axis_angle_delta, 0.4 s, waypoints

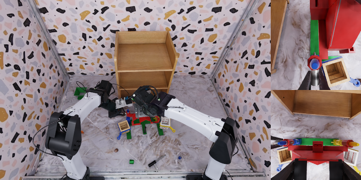R 307 -7 199, 51 5 -86, 11 -99 0, 76. L 332 115 129, 6 -61 -79, -99 -11 2, 12. Camera -127 69 883, 64 -3 -77, -2 -100 2

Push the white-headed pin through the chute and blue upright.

right position: 0.0 0.0 0.0; rotation: 0.60 0.32 -0.73 0.1; gripper: 9.0
left position: 0.0 0.0 -0.1; rotation: 0.65 -0.76 -0.07 0.8; gripper: 3.4
